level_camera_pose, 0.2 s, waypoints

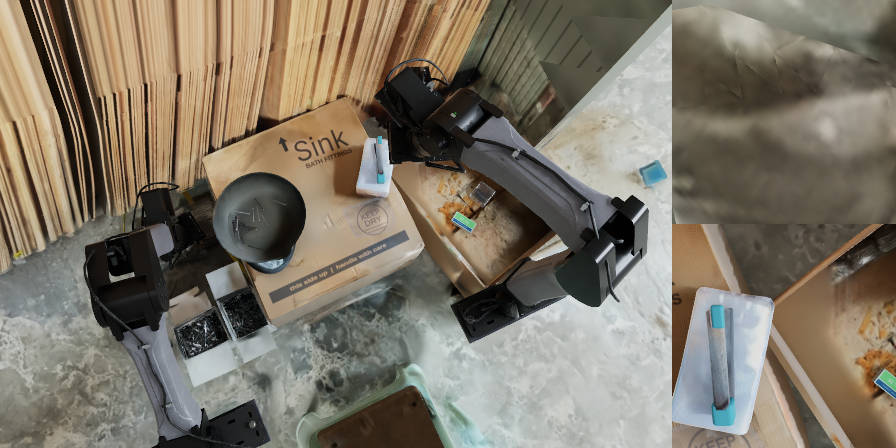R 135 864 369, -3 94 33, 100 0 7, 60. L -362 1223 290, -10 96 25, 83 -6 55, 59. Camera 1243, 0 97 25, 100 0 0
R534716342497594533600500507060 L410806322490596525583494555059

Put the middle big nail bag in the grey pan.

R534716342498594533600500507060 L410806323491596525583494555059
